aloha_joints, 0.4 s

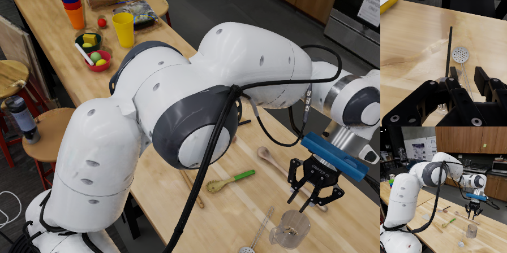R joints -5 23 -16 -99 -6 86 -21, 438 -206 203, -63 2 -77, 0 100 2, 31. Camera -12 -292 919, 46 47 -75, 71 -71 0
[-0.088, 0.405, -0.281, -1.729, -0.112, 1.500, -0.370, 0.35]

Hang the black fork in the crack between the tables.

[-0.112, 0.598, -0.288, -1.488, -0.116, 1.348, -0.381, 0.35]
